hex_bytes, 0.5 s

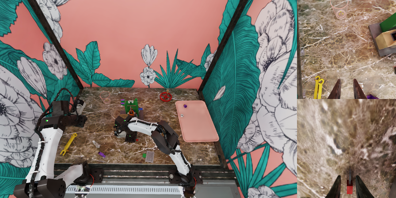R -97 888 347, 2 100 0, 9 0 100, 24. L -380 688 395, 10 82 57, 98 1 -19, 22. Camera 910, 1 78 63, 100 -2 0

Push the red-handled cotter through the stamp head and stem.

7FC7FD808800800800BE5800800800800800800C16
